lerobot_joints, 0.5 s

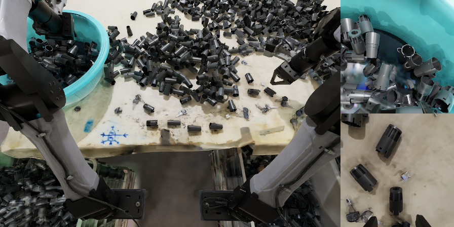R joints -29 128 113 -69 -8 -69, 416 -385 86, 15 9 -98, 65 -76 3, 43. L joints 20 134 137 -64 3 16, 530 372 170, 45 12 -89, 7 -99 -9, 39. Camera 52 2 563, 42 1 -91, 1 -100 -1
{"right_j1.pos": -28.6, "right_j2.pos": 127.9, "right_j3.pos": 112.7, "right_j4.pos": -68.9, "right_j5.pos": -7.7, "right_j6.pos": -68.7, "right_grip.pos": 47, "left_j1.pos": 19.6, "left_j2.pos": 133.9, "left_j3.pos": 136.7, "left_j4.pos": -64.5, "left_j5.pos": 2.8, "left_j6.pos": 15.7, "left_grip.pos": 43}

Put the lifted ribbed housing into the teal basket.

{"right_j1.pos": -29.8, "right_j2.pos": 130.2, "right_j3.pos": 110.7, "right_j4.pos": -67.9, "right_j5.pos": -6.6, "right_j6.pos": -69.2, "right_grip.pos": 47, "left_j1.pos": 21.0, "left_j2.pos": 137.7, "left_j3.pos": 142.1, "left_j4.pos": -67.8, "left_j5.pos": 0.9, "left_j6.pos": 15.4, "left_grip.pos": 0}
